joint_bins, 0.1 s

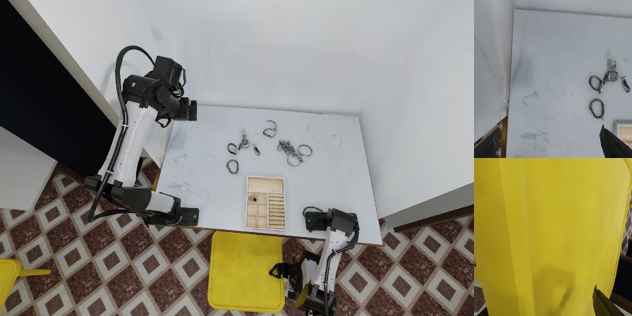R joints 160 195 58 74 34 -32, -184 -143 388, -15 65 -74, 1 75 66, 72. L joints -16 78 100 -86 -7 -14, 273 257 1047, 46 0 -89, 1 -100 0, 92. Camera -191 43 1635, 46 2 -89, 4 -100 -1

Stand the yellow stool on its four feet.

140 131 134 115 129 142 225 128 128 128 128 128 128 255
